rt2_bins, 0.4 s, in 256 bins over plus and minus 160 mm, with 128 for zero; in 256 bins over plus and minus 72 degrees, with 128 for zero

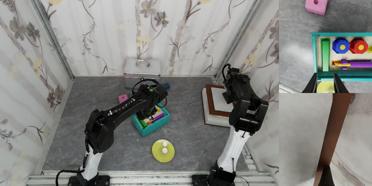R 418 -536 115, -1 -54 -84, 7 -84 54, 0. L 300 34 153, 20 12 -97, 50 -87 0, 29. Camera -127 59 881, 63 -1 -78, -1 -100 0

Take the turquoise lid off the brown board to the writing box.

0 132 150 129 127 128 128 255 128 128 128 128 128 128 179
